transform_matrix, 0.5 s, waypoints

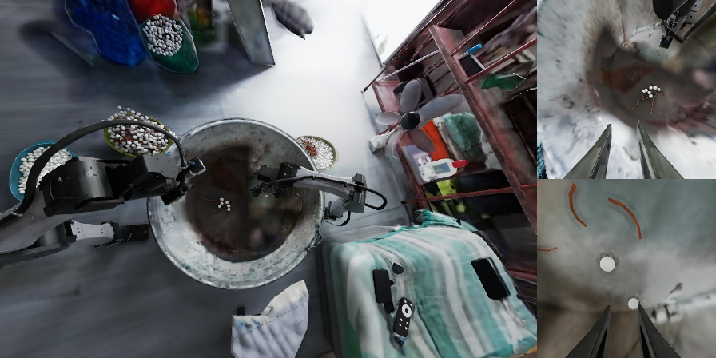R 130 -202 100, -5 -11 -99, 100 8 -6, 30. L 141 147 320, 26 -41 -87, -90 -44 -6, 31. Camera 0 0 850, 24 -21 -95, -10 -98 19
right matrix: -0.082 0.995 -0.049 0.130 0.991 0.077 -0.107 -0.202 -0.103 -0.058 -0.993 0.100; gripper: 0.030
left matrix: 0.358 -0.897 0.260 0.141 -0.799 -0.438 -0.411 0.147 0.483 -0.061 -0.874 0.320; gripper: 0.031

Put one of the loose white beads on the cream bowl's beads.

right matrix: -0.069 0.997 -0.028 0.139 0.995 0.066 -0.077 -0.208 -0.074 -0.033 -0.997 0.110
left matrix: 0.358 -0.897 0.260 0.141 -0.799 -0.438 -0.412 0.147 0.483 -0.060 -0.873 0.320; gripper: 0.030
